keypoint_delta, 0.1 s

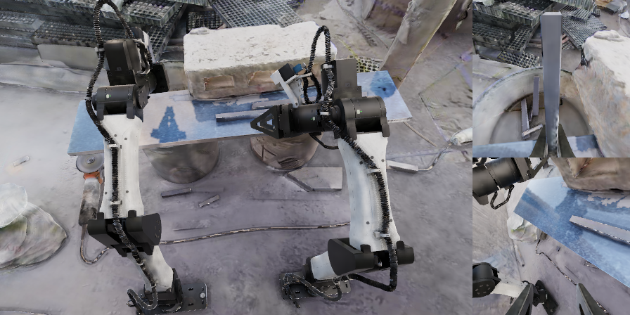R 42 487 393, -85 45 27, 51 63 58, 42. L -223 497 577, 4 48 87, 99 -12 2, 7. Camera 920, -2 85 53, 100 2 0

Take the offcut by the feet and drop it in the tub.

R502497496499500500499501499 L471522552462483510476477507
